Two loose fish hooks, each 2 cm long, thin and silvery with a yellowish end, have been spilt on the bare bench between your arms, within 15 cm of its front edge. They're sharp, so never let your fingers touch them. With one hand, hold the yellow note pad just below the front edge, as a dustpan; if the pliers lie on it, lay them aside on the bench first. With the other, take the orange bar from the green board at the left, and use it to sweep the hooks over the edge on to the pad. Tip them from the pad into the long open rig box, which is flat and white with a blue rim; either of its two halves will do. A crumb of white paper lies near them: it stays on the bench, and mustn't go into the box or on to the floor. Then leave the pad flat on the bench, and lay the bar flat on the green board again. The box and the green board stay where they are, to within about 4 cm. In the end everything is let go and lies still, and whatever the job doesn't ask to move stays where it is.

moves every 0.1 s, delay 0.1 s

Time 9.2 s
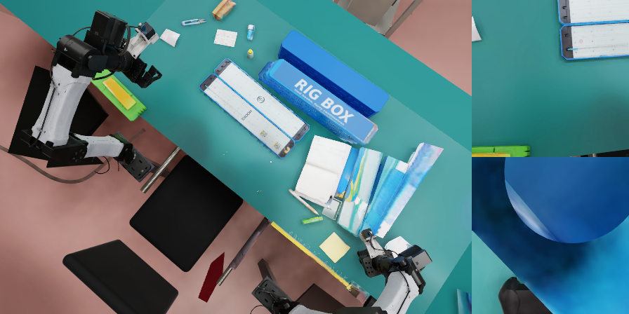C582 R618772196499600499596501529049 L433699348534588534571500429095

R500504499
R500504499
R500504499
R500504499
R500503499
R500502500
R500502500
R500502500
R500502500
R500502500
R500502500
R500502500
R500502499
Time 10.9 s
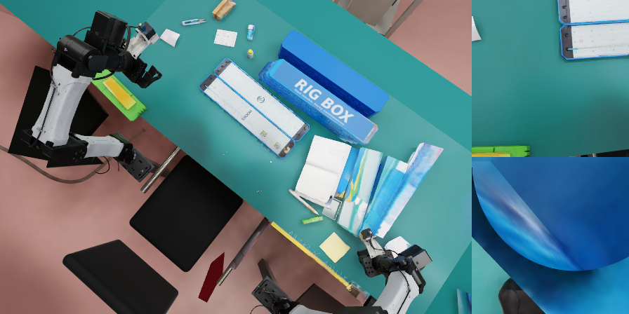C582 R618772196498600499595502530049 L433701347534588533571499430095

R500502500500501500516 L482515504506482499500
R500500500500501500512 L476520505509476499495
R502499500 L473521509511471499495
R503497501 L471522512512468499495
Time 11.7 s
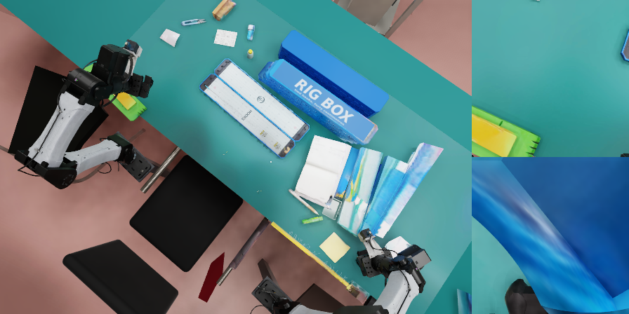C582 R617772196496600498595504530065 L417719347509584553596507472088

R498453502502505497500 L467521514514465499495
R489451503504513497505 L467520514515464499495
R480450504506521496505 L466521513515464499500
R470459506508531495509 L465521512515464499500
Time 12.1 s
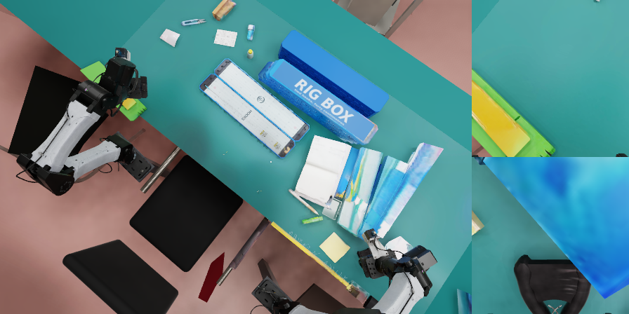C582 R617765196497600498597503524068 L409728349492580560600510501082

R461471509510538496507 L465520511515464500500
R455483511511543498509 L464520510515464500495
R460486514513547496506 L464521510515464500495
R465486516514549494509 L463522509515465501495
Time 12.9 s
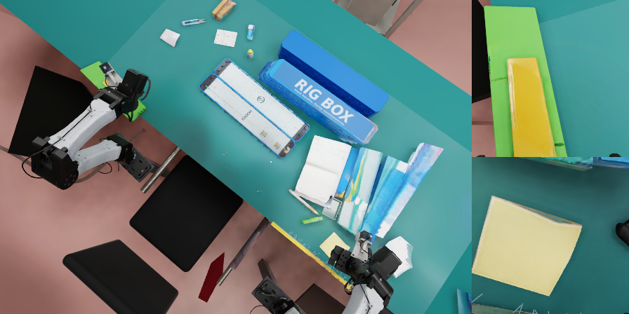C582 R590758199507599510585499447092 L390750351452569554578506562075

R488508510511533494500 L486522504509487502500
R498515508509524494500 L490521503507492502500
R505518507507516493500 L492519503506494502500
R510511509507510493500 L493512504506495502500
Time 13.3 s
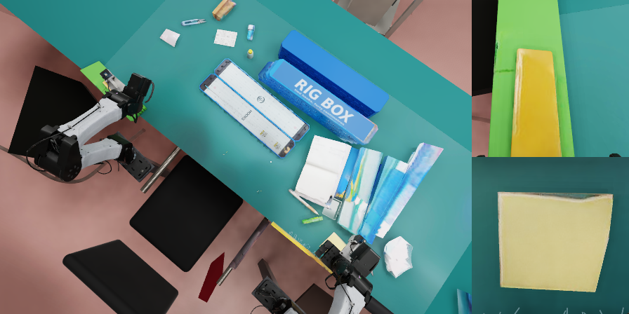C582 R584765199509599510570501428093 L388758351448567553573503568075

R511507510507506493500 L494508504505496503500
R510500509506504493500 L493502502504497503500
R508496508505503494500 L493499501503497503500
R507494507504502495500 L492498499502497504500
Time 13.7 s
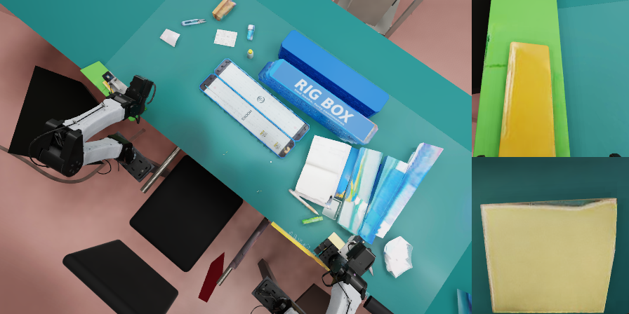C582 R585769200512599512567501426093 L389761352448567554572500569075

R506493506504502495500 L491498498501497504500
R505493505504502496500 L491498497501497504500
R505493505504502496500 L491498497501497504500
R505493505503501496500 L491498497501497504500
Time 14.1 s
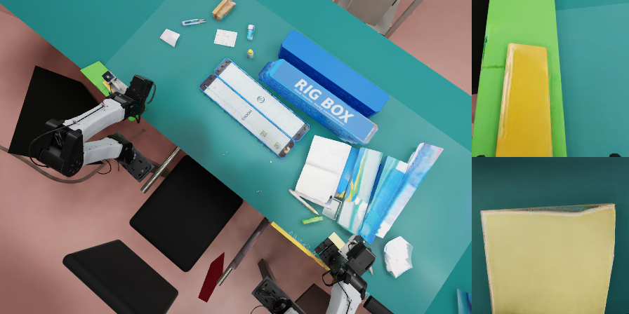C582 R585769200512599512567501426093 L389761353449566555572499569075

R505493505503501496500 L491498497501497504500
R505493505503501496500 L491499497500497504500
R505493505504502496500 L491499497500497504500
R505492505504502495500 L492499497500498504500
R504492504503501496500 L493499497500498504500
R504493504503501496500 L494499497500498504500
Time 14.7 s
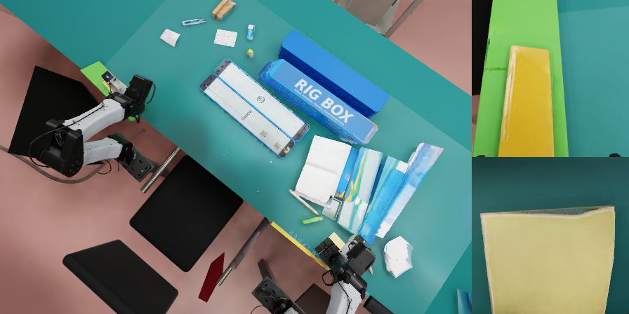C582 R586769201513598512567501425093 L388760353448566554572500570075

R503493503503501496500 L494499497500498503500
R503493503503501496500 L494500497500498503500
R503493503503501496500 L495500497500499503500
R503493503503501496500 L495500497500499503500
R503493503503501496500 L495499497500499503500
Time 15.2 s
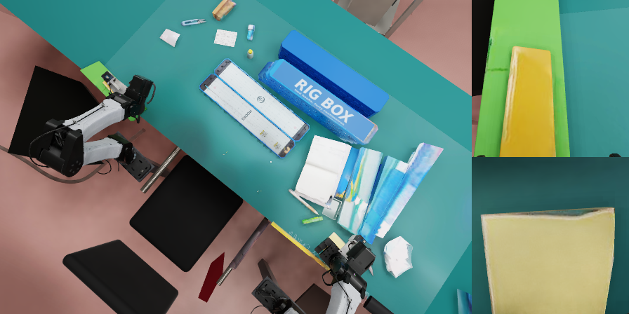C582 R586769201513598513567501426093 L388761353447565554571500570075

R503494502503501497500 L495499498500499503500
R502496502 L495499498500499503500
L495499498500499503500
L495499498500499503500
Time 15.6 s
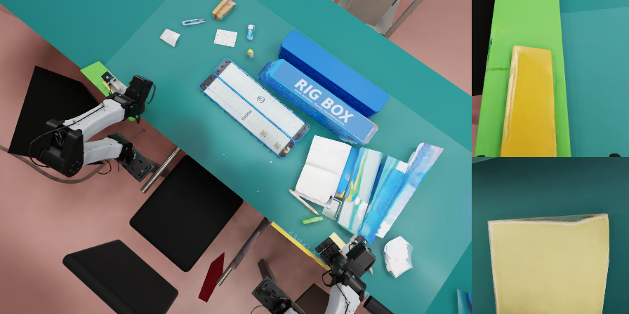C582 R586767202516598515566500425093 L388761353447565554571500570075

L495499498500499503500
L496499498
L497499499
L498499499
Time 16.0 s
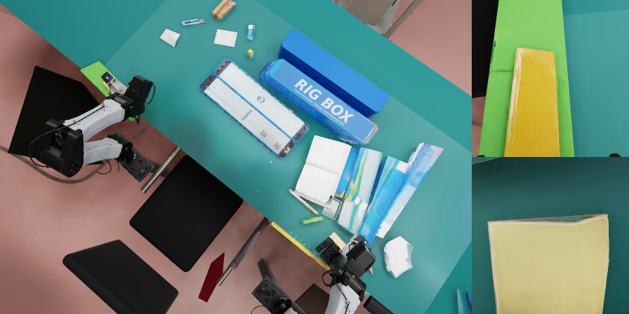C582 R586767202516598515566501425093 L387760352446564554571501570075

L498499499
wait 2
R500501500 L498501497
R501503500 L497502496
R501507501 L495504493
R502510501 L494505492
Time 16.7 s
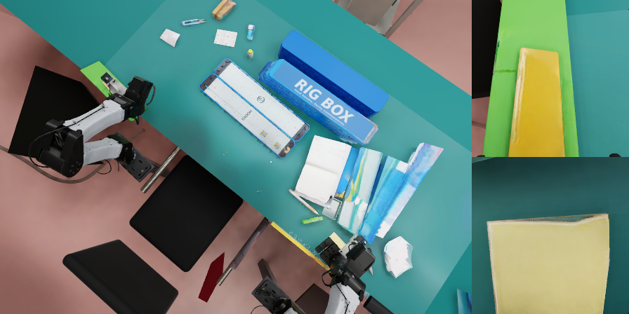C582 R586767202516597515566501425093 L386761351445564554571501571075

R502512501 L496507494
R502514501 L498508496
R501513501 L500509500
R501513501 L500510501
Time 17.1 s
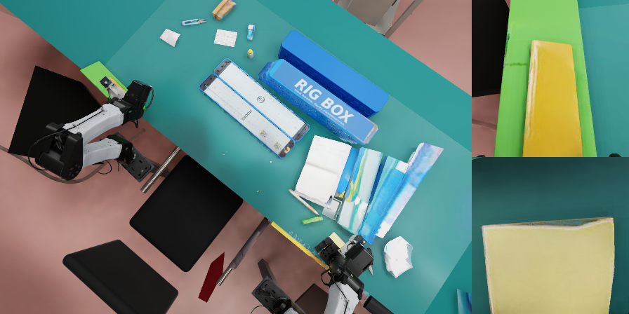C582 R587770202517597516566501425093 L385763349445564553570502571075

R501512501 L501511502
R501512501 L501511502
R501511501 L501509502
R501510500 L501507502
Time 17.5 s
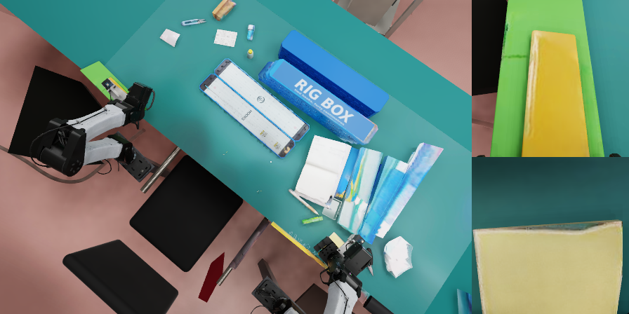C582 R587773202517597516566501425093 L385767349445564553571502571075

R501508500 L501503502
R500508499 L501502502
R499508499 L501501502
R499508499
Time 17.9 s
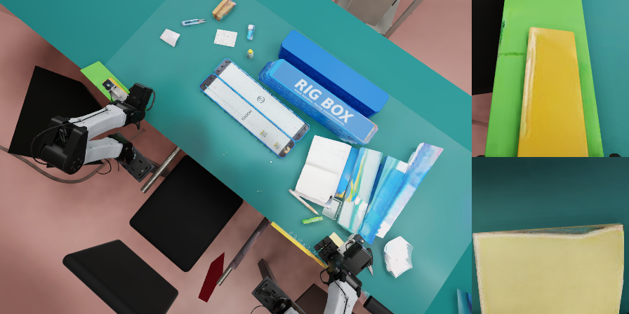C582 R587773202517597516566501425093 L385768349445564554571500571075

R499508499
R500508499
R500508499
R500508499
R499508499
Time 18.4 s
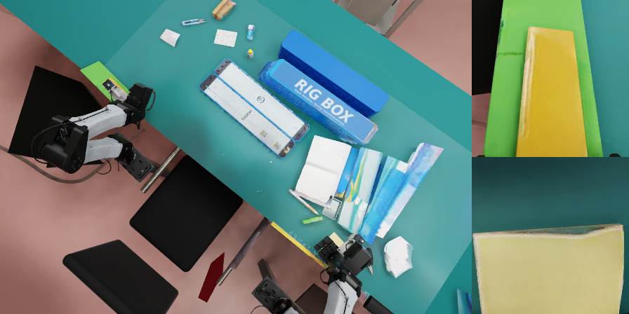C582 R587773202517597516566501425093 L385768349445564554571501571075

R499508499
R499508499
R499508499
R500508499
R500508499498500501492 L500500500500500500492
R499508499498500501492 L500500500500500500492
R499509498498500502484 L500500500500500500484
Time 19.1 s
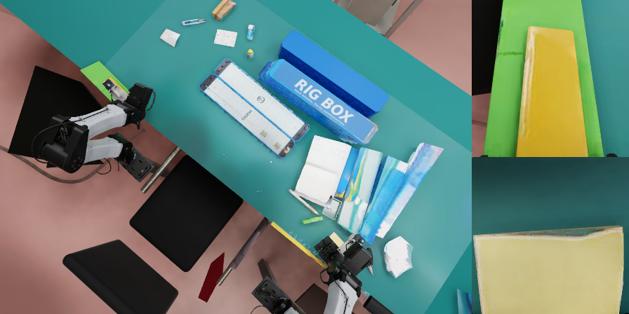C582 R587773203518597517566501425087 L385768349445564554571501571068

R498509497498500502484 L500500500500500500484
R497509496497500502484 L500500500500500500484
R496509496497500503484 L500500500500500500484
R497509496497500503492 L500500500500500500484
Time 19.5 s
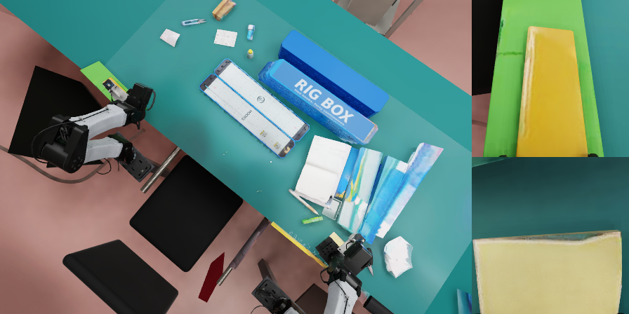C582 R588773203518597517566501425082 L385768349445564554571501571043

R497509496497500503492 L500500500500500500486
R497509496497500503492 L500500499500500500487
R497509496497500503490 L500500499500500500492
R497509496497500503490 L500500499500500500492
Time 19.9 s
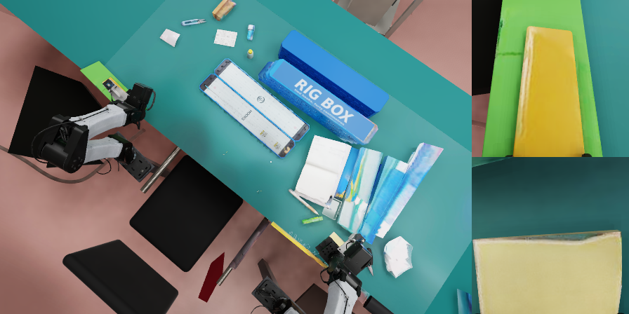C582 R588773203518597517566501425082 L385768349445564554571501571042

R496509496497500503490 L500500500500500500494
R496509496497500503490 L500500499500500500504
R496509496497500503490
R497509496497500503490
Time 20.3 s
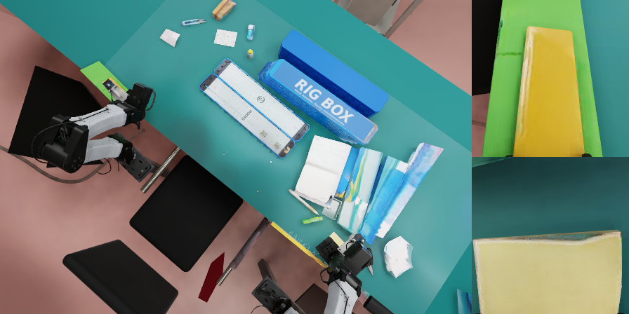C582 R588773203518597517566501425082 L385768349445564554571501571042

R497509496497500502490
R497504496497500503490 L500496499
R497498496497500503490 L500492499
R495485497497500503490 L502480500
R493472498497500502490 L504470502500502500500
R482460505 L515464504501508499500
R473453512 L522465503500515500500
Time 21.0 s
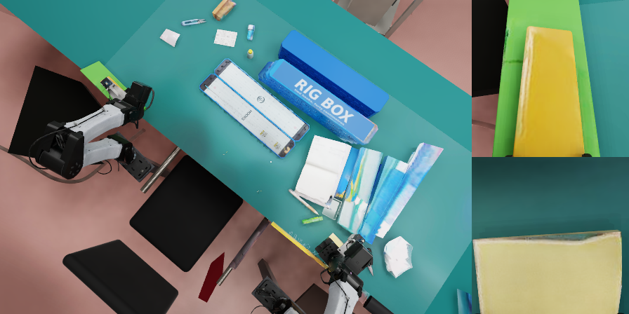C582 R586770202516598515566500425082 L385763349445564554571501570042

R454460519 L537475501498526501500
R442469520498503502490 L549482501497534502500
R433478521497505502490 L560488503497541501500
R433480521498507501490 L565490504497544500500
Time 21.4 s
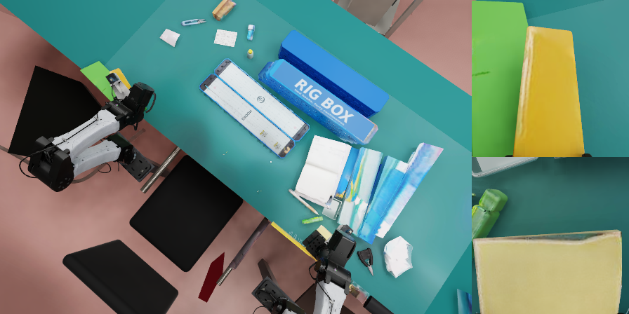C582 R570759211516597517571501430082 L396755350461563567587501550042

R434483523500508500490 L568491506498546499500
R436487525502509499490 L572491506499548499500
R436495526503508499490 L575491505500550498500
R436499528504507498490 L578489505501551497500
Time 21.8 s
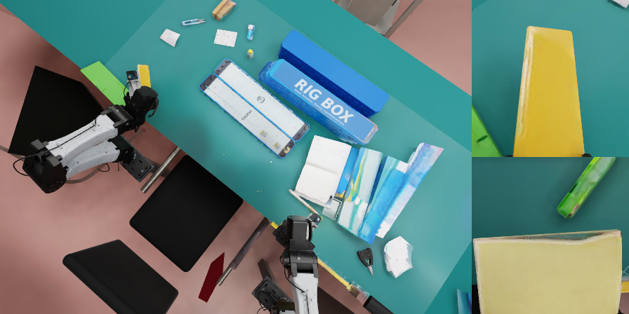C582 R542756221515597518574501433081 L416753351495566575600504503042

R436500531505507498490 L581487504501552496500
R436499535507506497490 L584485504502553496500
R435499538509505497490 L583482500503554494500
R434499539509504497490 L583475497505555491500
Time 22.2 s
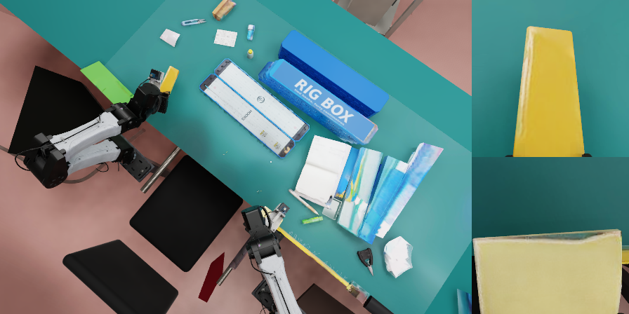C582 R518758229516597520575501434081 L434757350526572564590505457042

R434499539509503498490 L576472490508555489500
R434499538509503498490 L572473483509555489500
R434500537509502497490 L566477476509555490500
R434501536508501497490 L562479472509555490500
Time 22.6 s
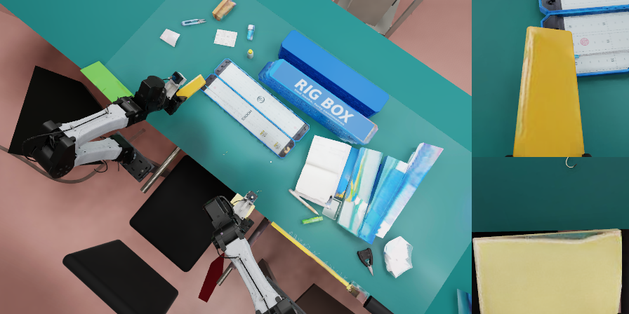C582 R497760240515595527576506436081 L449756347552572547565503424042

R436503534507500496490 L560479469509555490500
R439504532506500495490 L558479467509555489500
R448509528505501494490 L557479465508555489500
R456514525503501494490 L555481462507556489500
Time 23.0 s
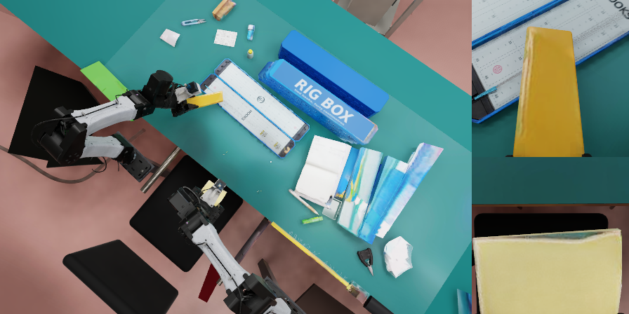C582 R468763253513592537578513439081 L464757339570570516518504402042

R471522520501501494490 L552485458506556490500
R482527518500502493490 L548488456505556491500
R493529515500502493490 L540491456503551492500
R498528514500502494490 L533493457501547492500
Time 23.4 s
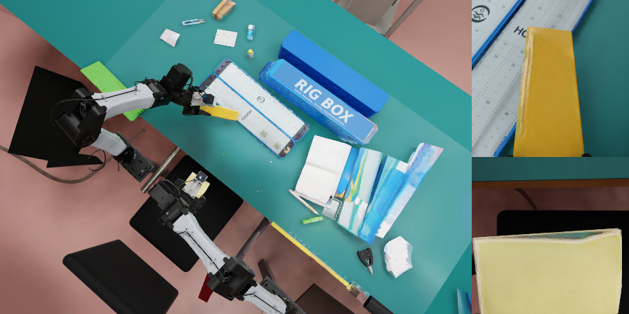C582 R457771260514591538578513439081 L478757331570569483469509405042

R506523511500503495490 L520498461499537492500
R511518513500504496490 L512502465498528493500
R513512513501504496490 L504504470496519493500
R515510515502504497490 L502502476496512493500
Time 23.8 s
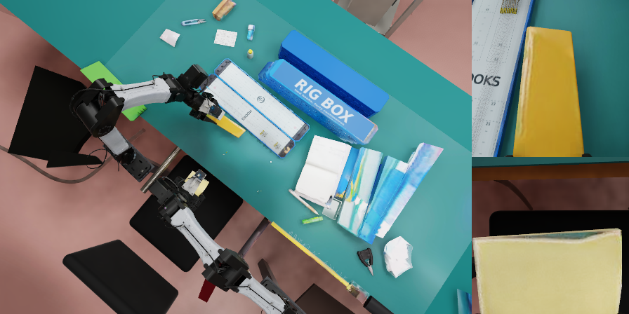C582 R457778261516592536578510438081 L482761324564570467445511417042

R515508513502504497490 L502500481495508493500
R513507510501503497490 L502499483495506493500
R511508506500502496490 L506494486495506492500
R510508503500501496490 L508491488495505492500
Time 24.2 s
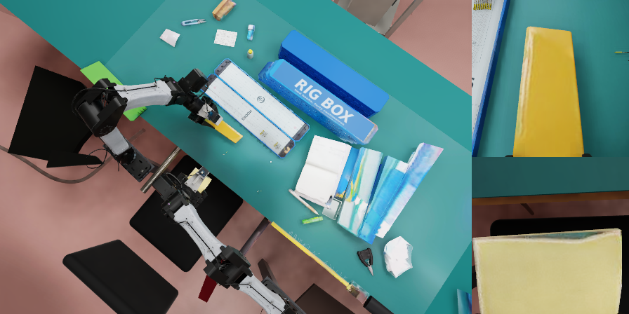C582 R459778264517591537576512436081 L480764321562570465442511420042

R509507502500501496490 L508490488495505492500
R509507502500501496490 L508490488495505493500
R509506502500501495490 L507491487494505493500
R509505502500501495490 L507490488494505493500
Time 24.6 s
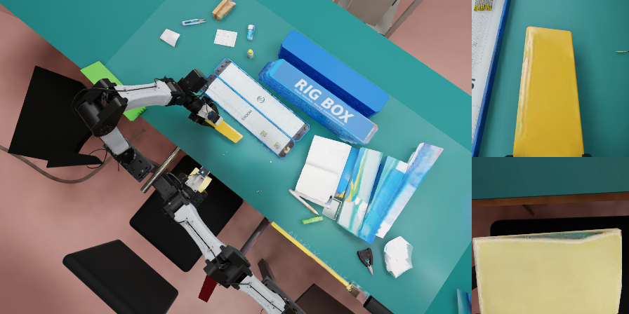C582 R459779264517591537576512436081 L480764321562570465441512420042

R509505502500501495490 L507490488494505493500
R509505502500501496490 L507490488494505493500
R509505502500501496490 L507490488494505494500
R509506502500501496490 L507491488494505494500
R509506501499501495490 L506491489495504494500
R509506501499501495490 L506492490495504494500
R509505501500501496490 L506492491495504495500
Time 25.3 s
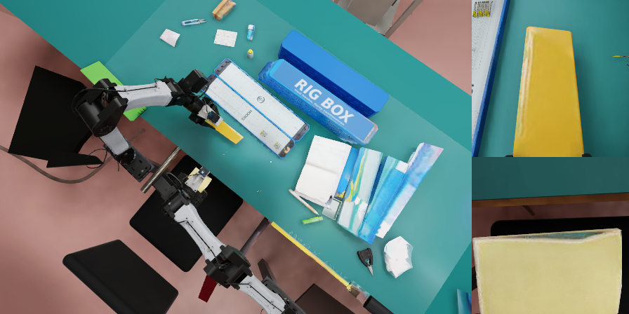C582 R459779264517591537576512436081 L481763320563569464441512420042

R508504502500501496490 L505493491495504495500
R508504502500501496490 L505493491495503495500
R509504502500501496490 L505493491495503495500
R508504502500501496490 L505493491495503495500
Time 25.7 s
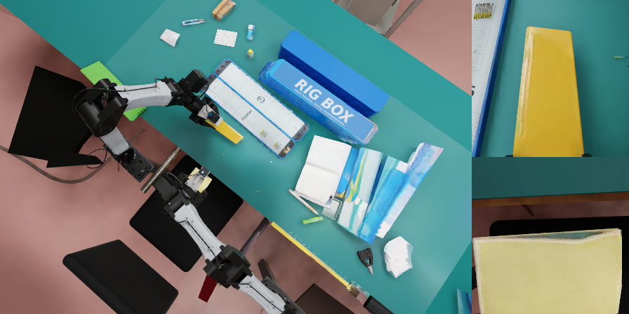C582 R459779264517591537576512436081 L481763321563569464441513421042

R509504502500501496490 L504493490495504496500
R509504502500501496490 L504493490495504496500
R509504502500501496490 L504493490495503496500
R509504502500501496490 L504493490495503496500
R509504502500501496490 L504493490495503496500
R509504502500501496490 L504493491495503496500
R510504502499501495490 L503497488495503496500
R512504503499502495490 L503501486495503497500
R512504505500502496490 L503508483496503497500
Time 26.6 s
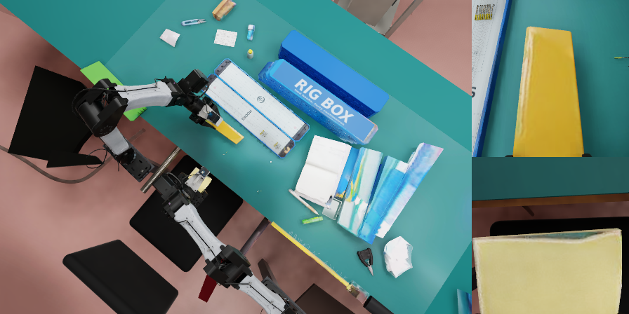C582 R459780264517591537576512436081 L481764320563568464440513421042

R513503507500503497490 L504513482496502497500
R514502508500503497490 L504515484497502498500
R514503508500504497490 L503513488497501498500
R512503507500503497490 L503509491
